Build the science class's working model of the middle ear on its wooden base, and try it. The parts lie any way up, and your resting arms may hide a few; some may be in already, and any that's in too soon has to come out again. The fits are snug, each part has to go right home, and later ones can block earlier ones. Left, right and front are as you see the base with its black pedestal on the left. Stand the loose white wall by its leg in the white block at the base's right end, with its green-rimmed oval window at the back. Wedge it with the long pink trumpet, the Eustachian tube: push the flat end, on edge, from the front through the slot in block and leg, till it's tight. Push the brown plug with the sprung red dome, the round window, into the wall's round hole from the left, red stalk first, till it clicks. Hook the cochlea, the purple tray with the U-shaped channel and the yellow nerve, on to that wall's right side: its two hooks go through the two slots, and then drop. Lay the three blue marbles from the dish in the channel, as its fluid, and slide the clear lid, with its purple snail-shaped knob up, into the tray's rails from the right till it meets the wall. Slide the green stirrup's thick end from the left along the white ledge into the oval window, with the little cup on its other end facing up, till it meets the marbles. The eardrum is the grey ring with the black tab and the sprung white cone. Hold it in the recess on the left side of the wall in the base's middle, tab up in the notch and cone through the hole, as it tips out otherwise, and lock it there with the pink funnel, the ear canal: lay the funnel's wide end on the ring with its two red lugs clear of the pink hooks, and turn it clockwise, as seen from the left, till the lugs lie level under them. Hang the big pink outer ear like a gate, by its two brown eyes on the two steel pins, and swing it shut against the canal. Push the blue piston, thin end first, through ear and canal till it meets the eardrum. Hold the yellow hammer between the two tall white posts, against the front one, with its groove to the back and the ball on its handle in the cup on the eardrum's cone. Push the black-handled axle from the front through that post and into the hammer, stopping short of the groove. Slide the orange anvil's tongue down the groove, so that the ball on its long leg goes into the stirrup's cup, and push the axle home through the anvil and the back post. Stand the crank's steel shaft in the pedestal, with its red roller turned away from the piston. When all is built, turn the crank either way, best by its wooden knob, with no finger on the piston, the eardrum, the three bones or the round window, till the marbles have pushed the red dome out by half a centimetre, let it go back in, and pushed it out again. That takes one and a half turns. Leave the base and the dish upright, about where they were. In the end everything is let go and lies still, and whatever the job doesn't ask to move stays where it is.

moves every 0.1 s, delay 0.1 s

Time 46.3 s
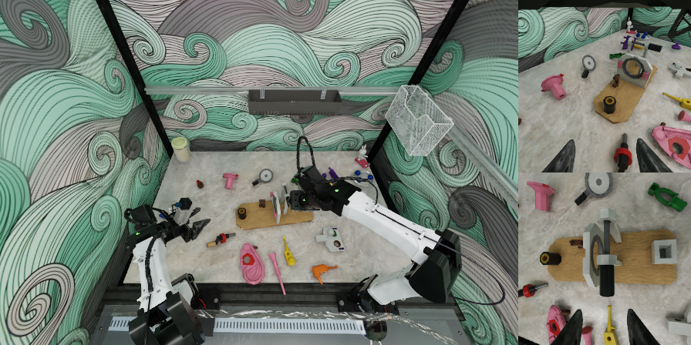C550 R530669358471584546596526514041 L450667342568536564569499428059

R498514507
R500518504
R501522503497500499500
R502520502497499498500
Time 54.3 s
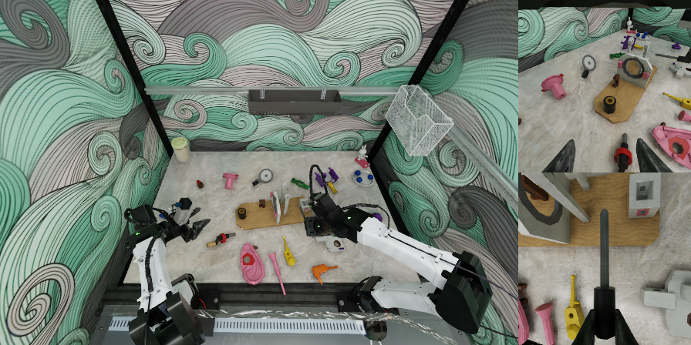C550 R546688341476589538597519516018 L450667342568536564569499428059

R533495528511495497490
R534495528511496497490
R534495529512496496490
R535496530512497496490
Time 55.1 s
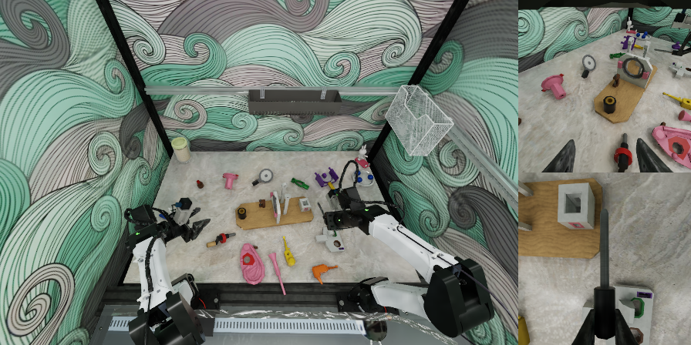C550 R568695351480590539597514518018 L450667342568536564569499428059

R529499525508500494490
R528499524508498494490
R531499525508498494490
R538502528508499494490
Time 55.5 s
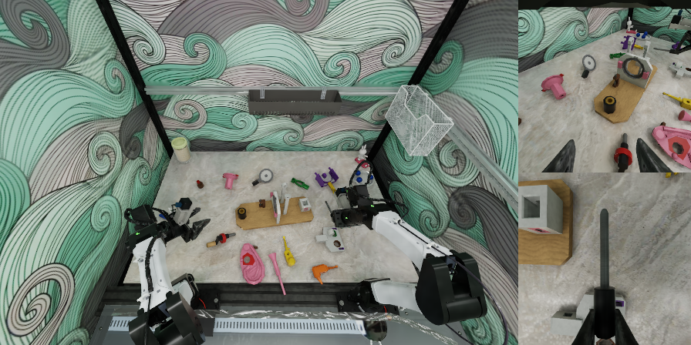C550 R579699355483591539598511517018 L450667342568536564569499428059

R543503529508500493490
R541502531508499492490
R541500532509499492490
R541497534509499492490
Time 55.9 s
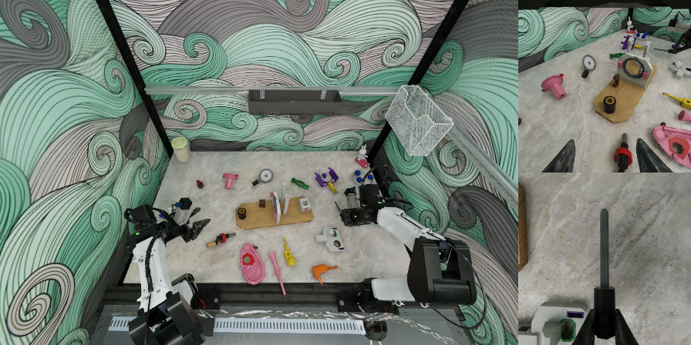C550 R591706358487592536599508513018 L450667342568536564569499428059

R540493536510499492490
R536490536511499492490
R527488531511498493490
R519492525510498494490
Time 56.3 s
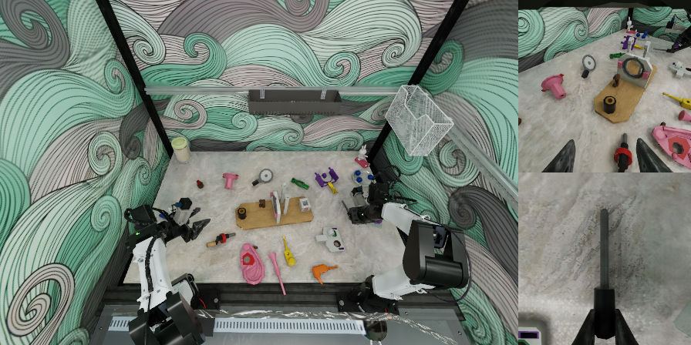C550 R601709363490592537599506512018 L450667342568536564569499428059

R514495522509498494490
R512498521509499495490
R511499519508500495490
R511498516508500495490
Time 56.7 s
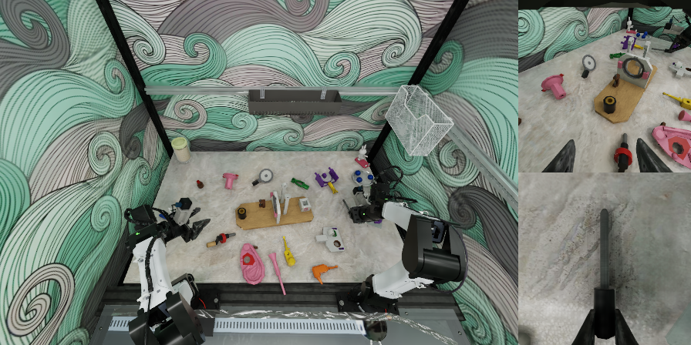C550 R602711365490591539599505514018 L450667342568536564569499428059

R509499513507500495490
R509499511506501495490
R509500511505501496490
R509501511505501496490
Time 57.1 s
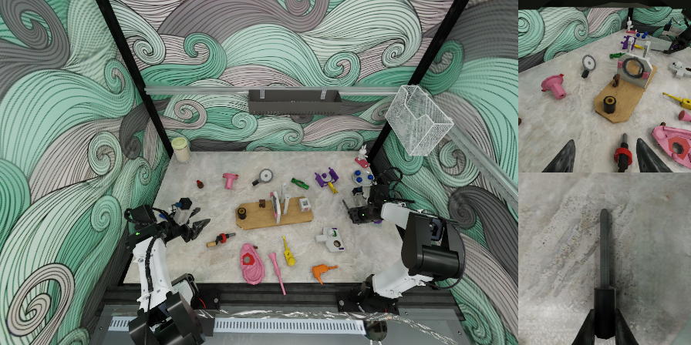C550 R603713366490591541599504515018 L450667342568536564569499428059

R508500509504501496490
R508499507503501496490
R508499505503501496490
R508499505502501495490
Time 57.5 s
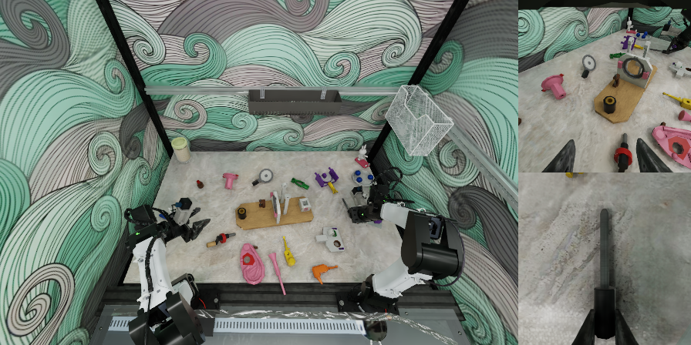C550 R603713367490590542599504515018 L450667342568536564569499428059

R508499504502501495490
R508499504502501495490
R508499504502501496490
R507499503501501496490
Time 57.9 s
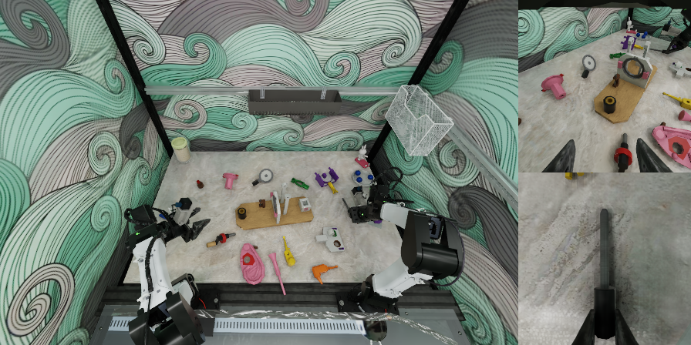C550 R603713368491590543599503515018 L450667342568536564569499428059

R505499502501501497490
R504499501
R502499501
hold
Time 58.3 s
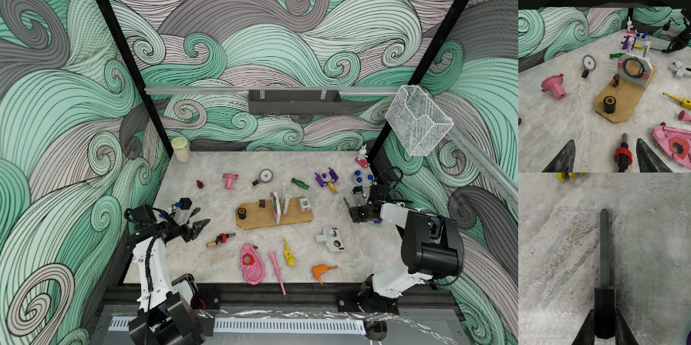C550 R605713369494590544599500515018 L450667342568536564569499428059

hold
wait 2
R500499500500500501518
R500499500500500501518
R499499500500500501515
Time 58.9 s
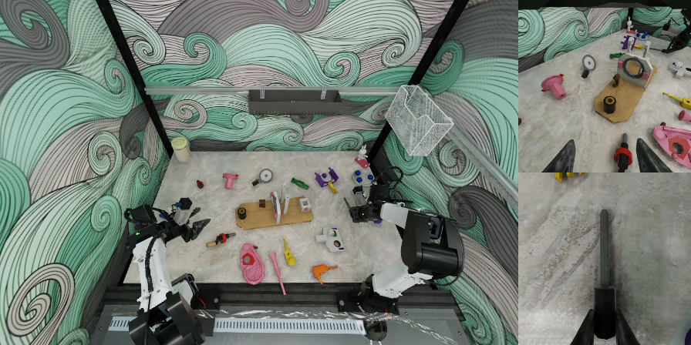C550 R605713368494590544599499514035 L450667342568536564569499428059

hold
R498499500
R498499500
R498499500
